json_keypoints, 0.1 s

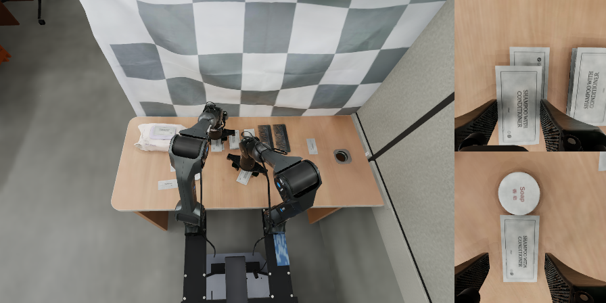R 199 -51 34, 0 1 -100, -43 -90 -1, 60. L 343 76 33, 3 -1 -100, 6 -100 1, 46. Camera -174 29 940, 46 0 -89, -1 -100 0
{"right": {"points": [198.5, -52.1, 153.7, 215.9, -15.0, 33.9, 181.2, -87.6, 33.4]}, "left": {"points": [338.6, 77.1, 152.5, 344.7, 43.1, 33.0, 341.0, 109.0, 32.2]}}

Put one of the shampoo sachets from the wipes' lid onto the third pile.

{"right": {"points": [200.3, -52.4, 143.4, 216.3, -15.7, 23.3, 181.8, -89.1, 23.6]}, "left": {"points": [351.6, 70.5, 149.1, 359.6, 38.8, 29.8, 356.0, 98.6, 28.8]}}
